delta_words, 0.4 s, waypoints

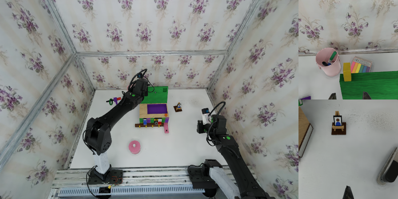R 331 713 402, -12 63 77, 99 -1 16, 0. L -60 611 618, -3 47 88, 100 1 2, 33. Camera 884, 0 77 64, 100 0 0

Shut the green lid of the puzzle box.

R up 8 tipaway 3 tipleft 1 L right 1 down 3 away 9 tipaway 0 open 1
